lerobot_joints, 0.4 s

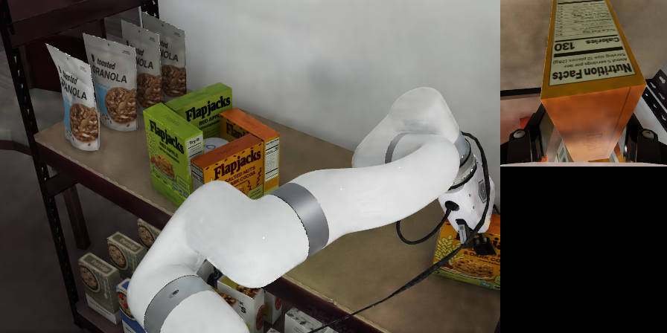R joints -13 8 -100 -21 65 -107, 591 -213 130, 37 -42 -82, 93 22 31, 58. Camera -213 -326 744, 66 50 -56, 60 -80 0
{"j1.pos": -12.8, "j2.pos": 8.3, "j3.pos": -100.3, "j4.pos": -20.9, "j5.pos": 64.8, "j6.pos": -107.2, "grip.pos": 66}

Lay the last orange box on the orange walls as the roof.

{"j1.pos": -13.2, "j2.pos": 6.9, "j3.pos": -98.6, "j4.pos": -20.8, "j5.pos": 64.5, "j6.pos": -107.5, "grip.pos": 21}
